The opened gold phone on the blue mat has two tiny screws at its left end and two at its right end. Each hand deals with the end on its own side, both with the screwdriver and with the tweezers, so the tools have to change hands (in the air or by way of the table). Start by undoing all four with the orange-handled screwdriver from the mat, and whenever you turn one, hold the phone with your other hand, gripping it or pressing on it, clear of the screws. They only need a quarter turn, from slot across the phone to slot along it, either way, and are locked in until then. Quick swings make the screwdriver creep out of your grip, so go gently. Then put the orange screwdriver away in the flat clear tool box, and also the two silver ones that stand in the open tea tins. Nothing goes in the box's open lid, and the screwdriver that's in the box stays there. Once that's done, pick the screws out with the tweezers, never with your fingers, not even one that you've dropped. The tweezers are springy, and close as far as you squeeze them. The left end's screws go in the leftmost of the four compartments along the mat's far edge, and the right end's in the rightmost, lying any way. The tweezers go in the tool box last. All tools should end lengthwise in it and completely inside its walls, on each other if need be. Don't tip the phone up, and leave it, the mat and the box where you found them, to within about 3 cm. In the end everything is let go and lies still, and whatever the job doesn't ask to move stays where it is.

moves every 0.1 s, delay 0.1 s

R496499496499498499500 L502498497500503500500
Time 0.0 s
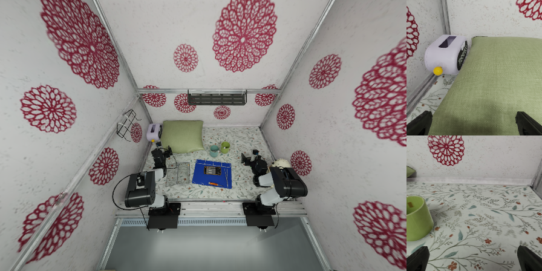C549 R592694378493519598600500507094 L423687388478526594597499523094

R492499492497495498500 L505497495499505500500
R483496483495490495490 L512492489499512501490
R475493475493484492490 L517486484498518502490
R468496469489480490485 L522484479498523503487
R463504465484477489490 L527487478496527503492
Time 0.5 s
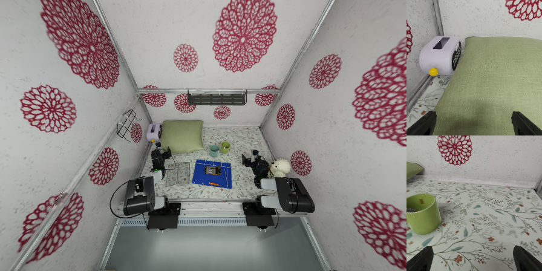C549 R589689373487521597599495515083 L425683384487525596599499514083

R461514462480476488487 L531493477494529502488
R462516462479477488491 L533497476492530502491
R463513462479477488487 L534496475493531502488
R464510461480477488491 L534490475494532502492
R465508460481477488488 L533484476496532502488
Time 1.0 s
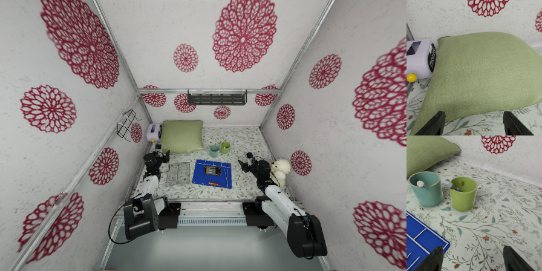C549 R575688361465538585590487542062 L433679375515530594599501484064

R465507459482477488492 L534482475496532502492
R466510458483477488491 L534485473496532502490
R468511458484477488495 L534489471496532502494
R469513459485478488494 L533493469496531501493
R470512460486478489500 L533496468497531501500
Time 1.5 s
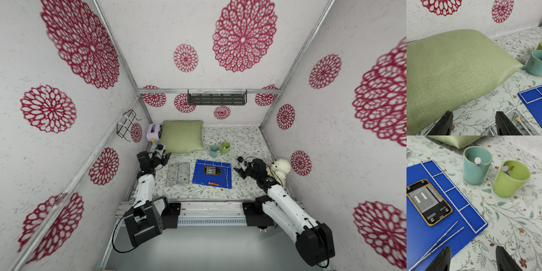C549 R561691347450560562571487570048 L441674368544535583588503452048

R481507473491485492500 L526497475498524500500
R483507475492487492500 L525498476498524499500
R480507473492485491500 L525497474498525499500
R482501479494487493500 L520494479499520499500
R481501479494487493493 L521493476499521499493
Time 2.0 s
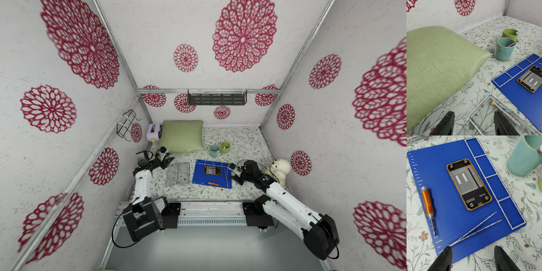C549 R551696334445573539550491586045 L449674360565539565570502429046

R480503478493487492493 L523494473498522498493
R482500481495488494500 L520493478499519497500
R484499483495489495500 L521493476499519497500
R486499484496491495500 L521492476499518497500
R484499483495490495500 L520490478499518497500
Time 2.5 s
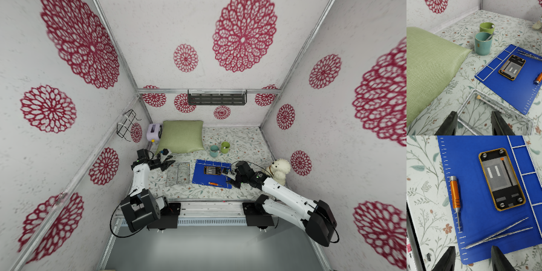C549 R544699326447582522535497594039 L453675354575543550554503416039

R487498487496492496500 L518490481499515496500
R492497492498495498500 L517490481499514495494
R493496494499496499500 L517490482498513495494
R493495494499496499500 L516489483498512495500
R494495496498497499500 L515489484498511495500
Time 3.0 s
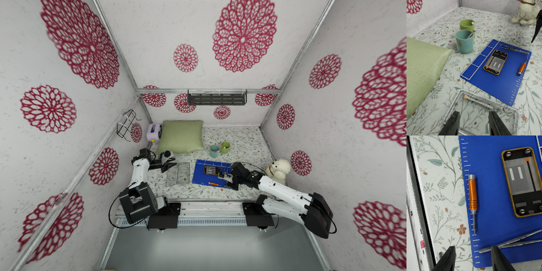C549 R540701322449585513525500597039 L457675349582545536539502408034

R494494497499497499500 L513489485498510495500
R495494498 L513489486497509495500
R496493498 L513489486497509496500
R497493499 L511490488497507496500
R497493499 L509490490497505496500
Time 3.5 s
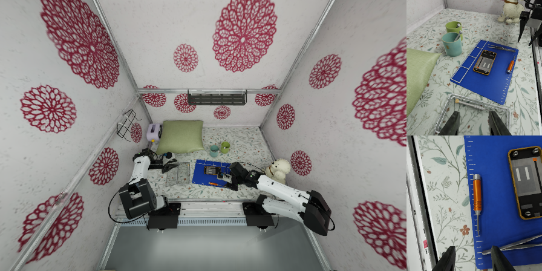C549 R539702321450586511523501597039 L461674345586545526528503404034

R497493499 L506491492497503496500
R497493499 L506491494497502496500
R497494500 L505491495496502496500
R499496500 L505492495496501496500
L504493495496501496500
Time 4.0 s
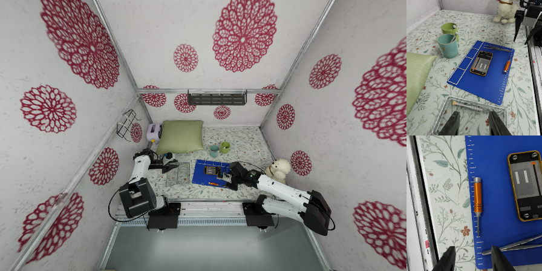C549 R538700321450586511523501597039 L461674345586544524526502403034

L504495495497500497500
L503495497498500497500
L502496499
L501497500
hold
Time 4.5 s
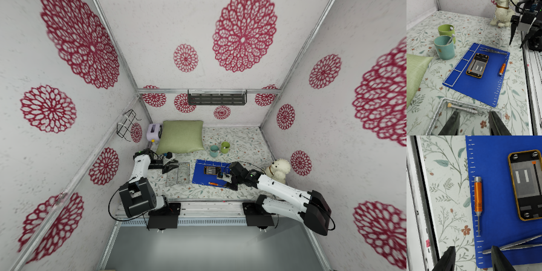C549 R539700320450586511522501597039 L462673343588543522525498403034

hold
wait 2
R496502501500500502500
R494506502
R486513505501500506500
R480522507501499508500
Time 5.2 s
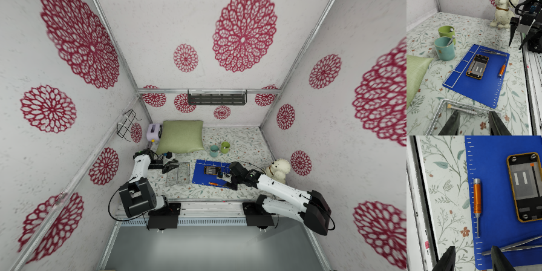C549 R537700321449585511522500597039 L463672343588542522525498403034

R476530507501499509500
R475529508501499510500
R477519508502499511500
R479513508502500511500
R481511506502500510500
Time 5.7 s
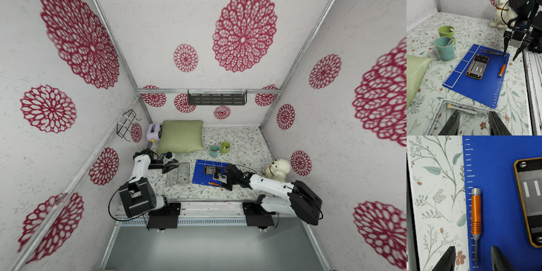C549 R531710324443582511521501598039 L463672343588542522525498403034

R485513504501500508500
R489513501500500506500
R493512500499500505500
R495511499499500504500
R497513497499500503500
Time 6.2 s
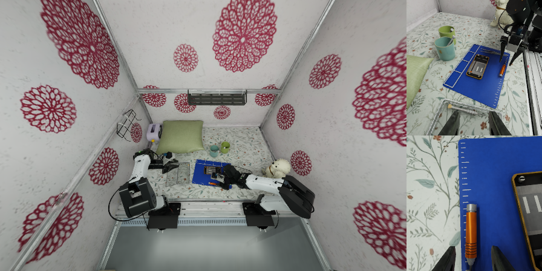C549 R526713326438577513520499598039 L462672343588542522525499403034

R499514496
R500514496
R501513496
R501510496
R502508496
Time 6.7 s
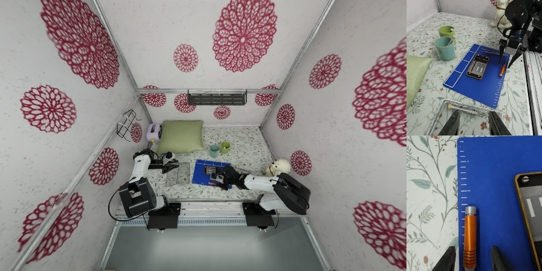C549 R525716327436576514520499598039 L462672343588542522525499403034

R502507495
R503508495
R503509494
R503507495
R502504497
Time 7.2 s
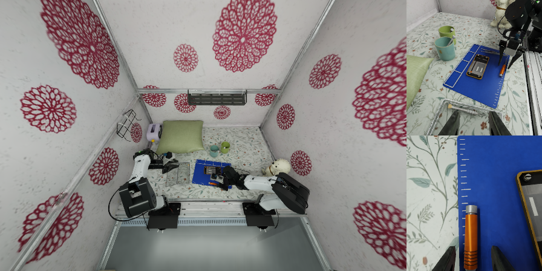C549 R525718326436576513520500598039 L462672343588542522525499403034

hold
R500500500500500501462
R500501500500500500462
R501501500500500500484
R501501499499500500488
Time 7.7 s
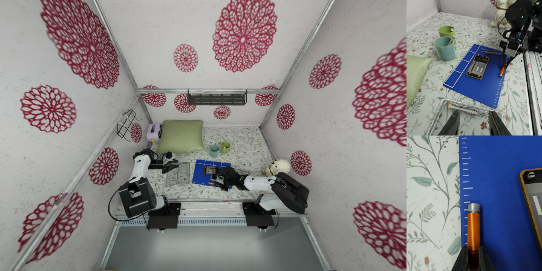C549 R525718326436575513520501598013 L462672343588542522525499403034

R501501500499500500488
R501501499499500499488
hold
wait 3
R501495500
R501489500
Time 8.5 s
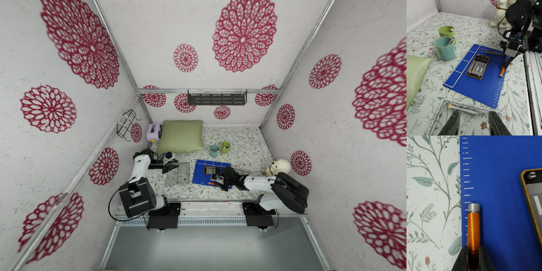C549 R525718325435575512520501598013 L462672343588542522525499403034

R498478503500499501490
R493466506501497504490
R481460517502492510490
R473460525502487515490
R478472519502488512490
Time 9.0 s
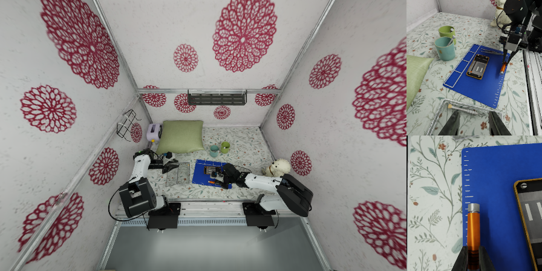C549 R523711328433574509518504598013 L462672343588542522525499403034

R476478516502485513490 L502501500
R472477517502482515490 L504502500
R473477518503485514490 L504502500
R471473523504484517490 L517509501
R469470521505482519490 L528515502
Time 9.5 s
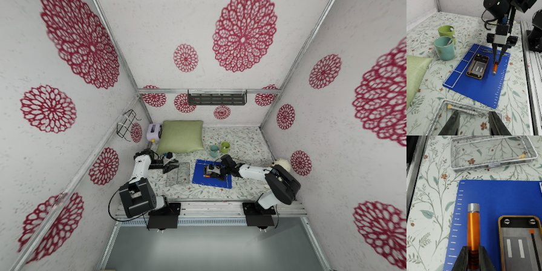C549 R515706336424565497504509600013 L463673343588542522525499403034

R473473520504484517490 L527514503
R476474517505486516490 L524511509502497499500
R480476512505487515490 L521510514502496499500
R482479512504488513490 L523511512502497499500
R484481513504490512490 L520508513502497500500
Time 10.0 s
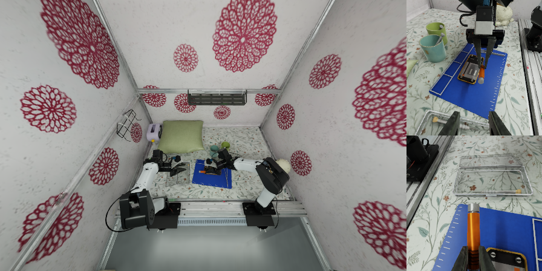C549 R507700343416552485488508599013 L475680341588543519522497403034

R487482511504492510490 L515506515503496500500
R490485507503493508490 L510504514503496501500
R492487506503494507490 L508503513503496501500
R493489506503495506490 L507501511503497501500
R494490506503496506490 L507502509503497501500
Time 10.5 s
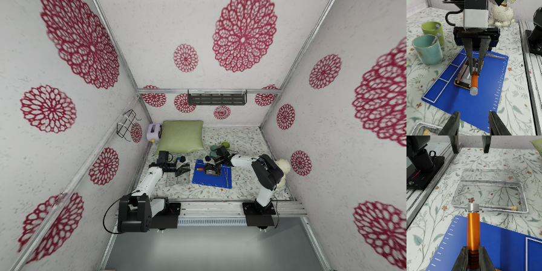C549 R503697346413545479480506598013 L481683342589542519523495403034

R494490507502496506490 L507503508504498501500
R494489508502496506490 L507503508504498501500
R493489508503496506490 L506502508504498501500
R495490506503497505490 L504500509504498501500
R497492504503497504490 L502499508504498501500
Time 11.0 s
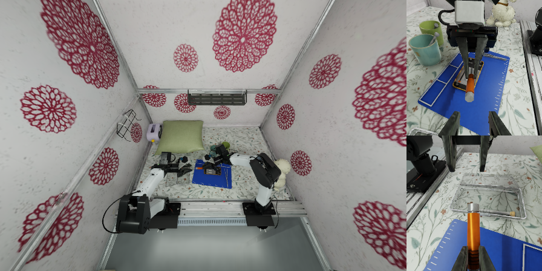C549 R501696347412542477477506597013 L484685342589542519524495403034

R497493503503498503490 L500498507504498501500
R498493504503498503490 L500499506504498502500
R498493504503498503490 L500499505503499502500
R498494503502499502490 L500499505504499501500
R499497502 L500499504503499501500
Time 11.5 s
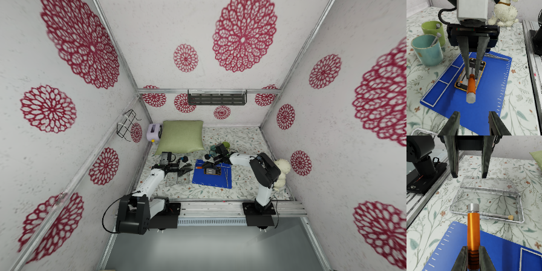C549 R501695348412540476475503597013 L484685343588543521525496403034

L500499503
L500499502
hold
hold
hold
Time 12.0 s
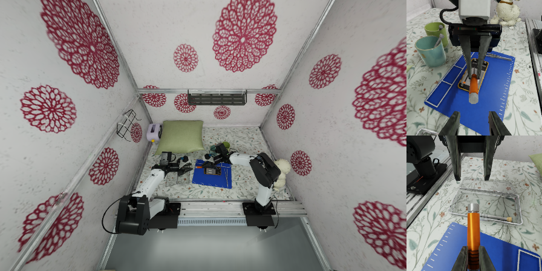C549 R500694348412540476475502597013 L484685344588543523526499403034

hold
L502502500
L504504501
L510509503
L513513505500500499500
L515514506
L513512509
L511506510
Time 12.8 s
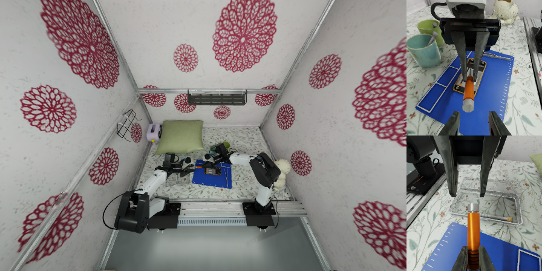C549 R500694348412540476475502597013 L489689344588543520524497403034

L509504510
L508504508
L508505507
L507505506
L506505506
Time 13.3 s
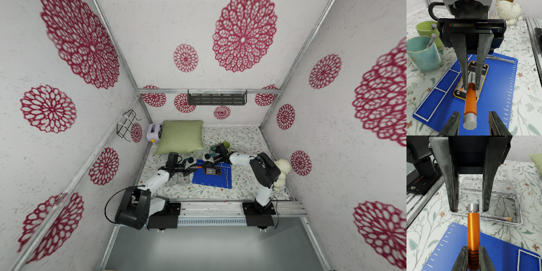C549 R500694348412540476475502597013 L493691346588542521524498403034

L506505505
L504504504
L502503503
L500503503
L500503502
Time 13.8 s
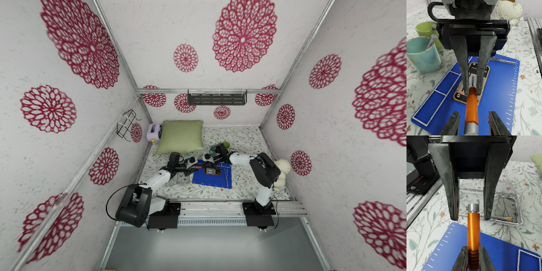C549 R500694348412540476475502597013 L495691346588542522525499403034

L500503502
L500504501
L500503501
L500502501
hold
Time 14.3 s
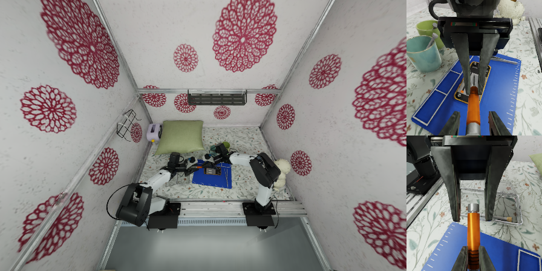C549 R500694348412540476475502597013 L495692347588542522525498403034

L500500500500501500466
L500500500500501500466
L500499500500501500487
L500499500500501500487
L500499500500501500487
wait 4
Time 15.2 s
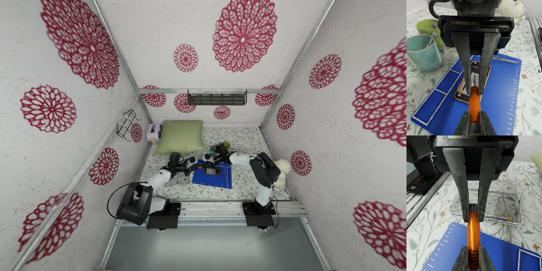C549 R500694348412540476475503597013 L495692347588542522525498403013

hold
hold
hold
R500500500500500500514
R500500500500500500507
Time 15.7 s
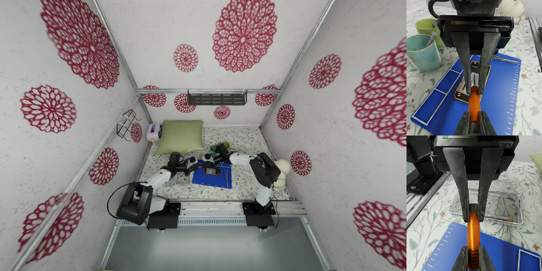C549 R500694348412540476475503597014 L495692347588543522525498403013

R500500500500500500505
L500498500
L500498501
L500498501
hold
R500500500500500500510 L500498501
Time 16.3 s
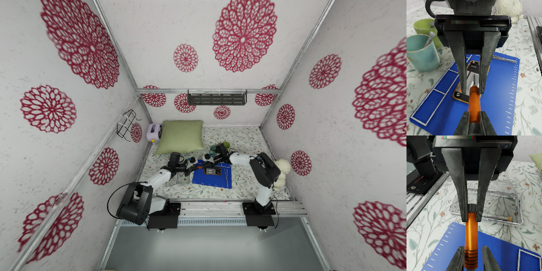C549 R500694348412540476475503597020 L495692346588543521524498403013

R500500500500500500510
R500500500500500500506
hold
hold
hold
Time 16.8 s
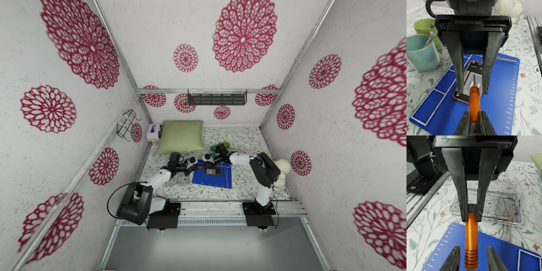C549 R500694348412540476475503597029 L495692346588543521524498403013

R505498501
R510496503
R520491505 L497497500
R528486505500500500500 L494495499
R529483502497502500500 L486490497
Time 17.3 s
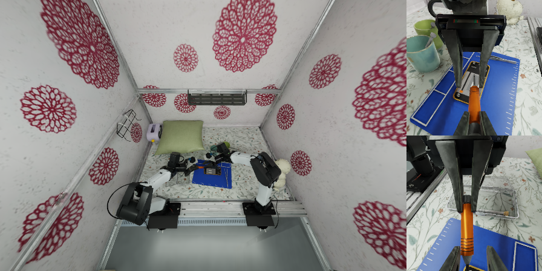C549 R504695351412541478477504597029 L495692347588542521524498403013

R527480498494505500500 L479487495499500500490
R521483493490508499500 L482487494496497503490
R518490489485512497500 L489491492493495505490
R517497488481515495500 L500499491488491509490
R517499493481517494500 L505505494484486512490
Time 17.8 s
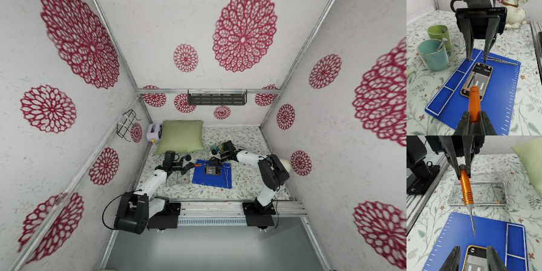C549 R513690352411542484489513598029 L489685347587542526529498404013

R515500498482519494500 L508508498481482514490
R515502500483520493500 L506509503480478516490
R513506500483520493495 L504509505480476517490
R512509500483521493495 L502509506480475517490
R511512501483521493493 L500511506480474518490
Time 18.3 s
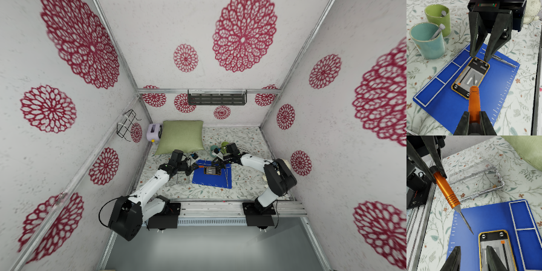C549 R518692351412547494513535593027 L496683344576559528543487411013

R511513502483521493500 L499514506480473518490
R510512502484521493494 L499514505481474519490
R509511501484521493495 L498513504481474519490
R510511501485521493493 L498512504482474519490
R510511501485521493495 L498511503482474519490
